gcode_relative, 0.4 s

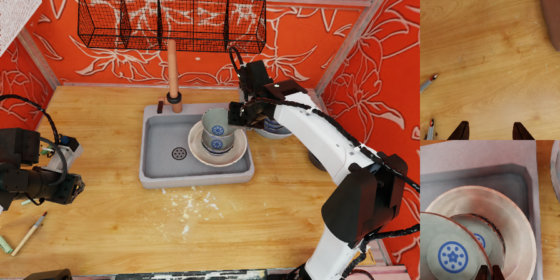R 433 -132 170, 41 18 -89, 1 -98 -19, 6. L 239 306 145, 37 -9 -93, -25 -97 0, 39. Camera 0 0 717, 56 -7 -83, -3 -100 7

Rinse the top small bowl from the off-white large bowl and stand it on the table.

T1 G91 G1 X2.5 Y36.5 Z25.7 A2.0 B-1.3 C5.7 S0.0
T2 G91 G1 X0.0 Y0.0 Z0.0 A0.0 B0.0 C0.0 S38.1
